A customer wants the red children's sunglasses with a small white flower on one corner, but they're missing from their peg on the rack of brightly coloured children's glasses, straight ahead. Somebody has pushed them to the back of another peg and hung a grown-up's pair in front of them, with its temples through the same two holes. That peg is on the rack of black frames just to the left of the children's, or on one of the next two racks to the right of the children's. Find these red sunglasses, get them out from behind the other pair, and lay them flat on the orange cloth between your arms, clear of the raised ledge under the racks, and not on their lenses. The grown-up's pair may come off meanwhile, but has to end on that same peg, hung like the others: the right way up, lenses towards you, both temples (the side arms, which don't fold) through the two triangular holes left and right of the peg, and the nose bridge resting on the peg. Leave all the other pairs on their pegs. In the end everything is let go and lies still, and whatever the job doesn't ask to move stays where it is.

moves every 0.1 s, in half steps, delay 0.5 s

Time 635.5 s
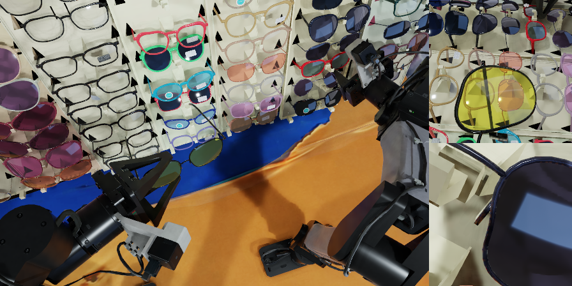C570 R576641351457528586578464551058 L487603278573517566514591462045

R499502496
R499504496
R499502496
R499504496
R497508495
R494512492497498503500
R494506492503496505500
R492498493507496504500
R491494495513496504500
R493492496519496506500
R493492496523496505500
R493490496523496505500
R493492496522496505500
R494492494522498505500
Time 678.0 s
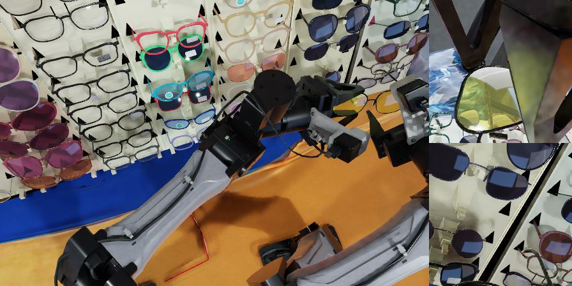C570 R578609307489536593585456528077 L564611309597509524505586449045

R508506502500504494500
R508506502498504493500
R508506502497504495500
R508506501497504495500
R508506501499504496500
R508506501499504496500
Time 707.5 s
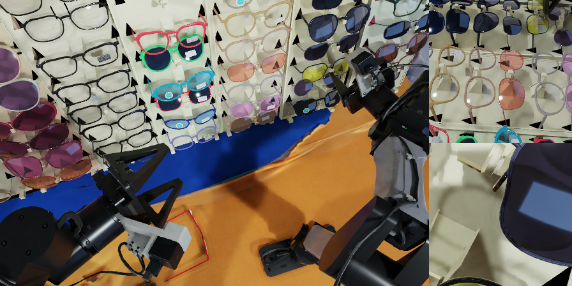C570 R576641347463524590581461544066 L487604278572516567515591462080

R502502501
hold
R504502501
R504502501
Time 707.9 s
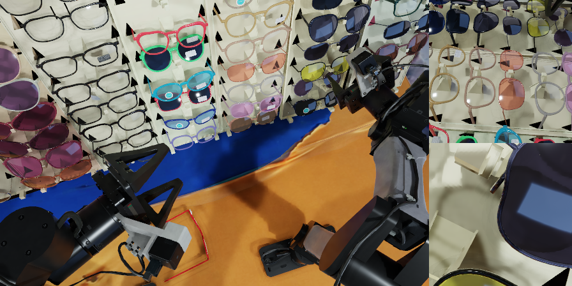C570 R576641347463524590581461544078 L487604278572516567515591462080

R502500494501500498500
R500498487499498497500
R503496478
R503494470
R503488457501494498500
R506484447503494499500
R508482433504492501500
R506486428503492503500
R500490441501492503500
R496492446503492503500
R494494452503492503500
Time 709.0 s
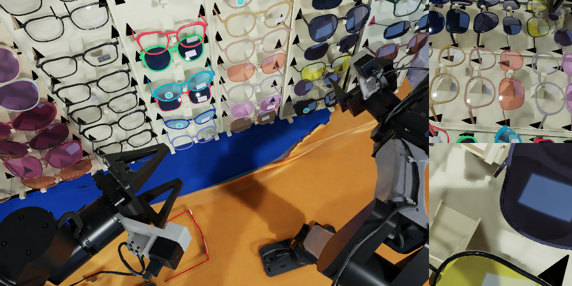C570 R578640344463524590581460544078 L487604278572516567515591462080

R499494451503494503500
R497490457503494503500
R493490462503494503500
R496492467
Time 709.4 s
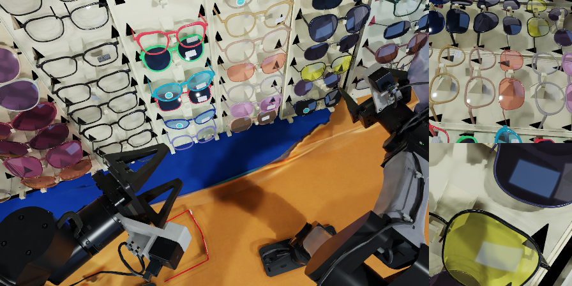C570 R581638336462522590581460543078 L487604278572516567515591462080

R496492472502498501500
R500490473
R500488475502500501500
R496490480
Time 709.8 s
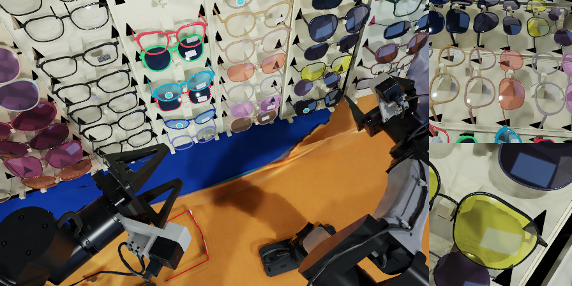C570 R584638331462520590581460543078 L487604278572516567515591462080

R492490485
R490490486
R490492486
R492492487
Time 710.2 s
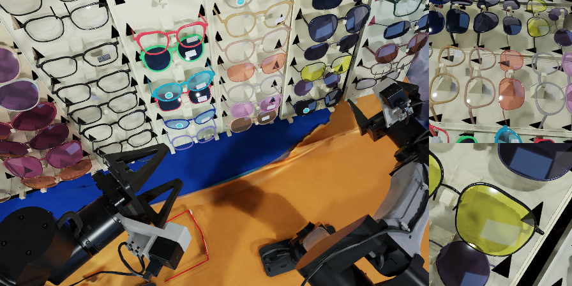C570 R585638329463520591581460542078 L487604278572516567515591462080

R492492487
R492492487
R492492487
R492492487
R491492489
R492494493
R495496496
hold
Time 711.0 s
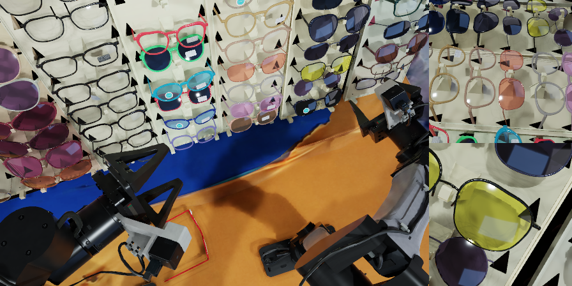C570 R585638329463519591581459542078 L487604278572516567515591462080

hold
hold
hold
hold
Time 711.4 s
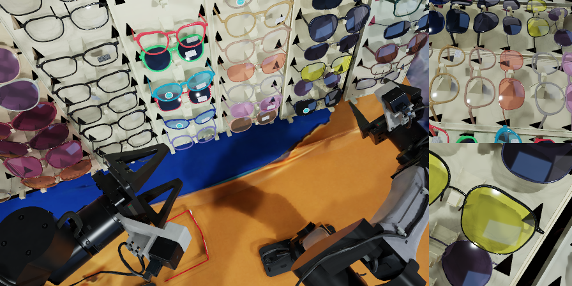C570 R584637327462519591581459542078 L487604278572516567515591462080

hold
hold
hold
hold
